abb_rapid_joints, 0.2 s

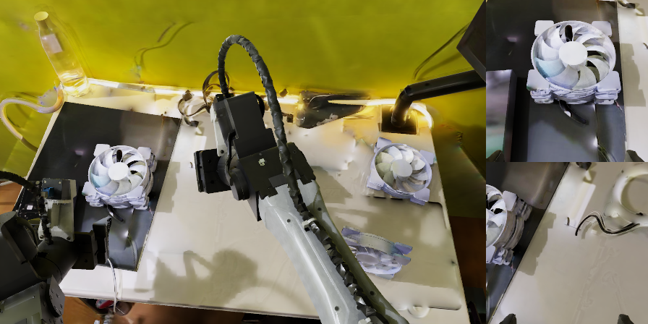R joints 45 121 111 -44 -8 11, 369 190 170, 31 52 -80, 64 -73 -23, 65. L joints 52 40 23 -25 24 21, 200 368 124, 74 29 -61, 36 -93 -1, 79. Camera 71 11 754, 48 21 -85, 41 -91 0
T_ROB_R: MoveAbsJ [45.2,121.5,111.5,-43.7,-8.5,11.0], vmax, fine, tool0;
T_ROB_R: g_MoveTo 65.0;
T_ROB_L: MoveAbsJ [52.1,39.9,23.0,-24.8,23.8,20.7], vmax, fine, tool0;
T_ROB_L: g_MoveTo 79.1;

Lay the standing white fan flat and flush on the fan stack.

T_ROB_R: MoveAbsJ [42.9,119.5,114.4,-52.1,-9.1,-0.2], vmax, fine, tool0;
T_ROB_L: MoveAbsJ [52.4,39.6,23.8,-26.5,25.3,21.6], vmax, fine, tool0;
T_ROB_L: g_MoveTo 80.1;
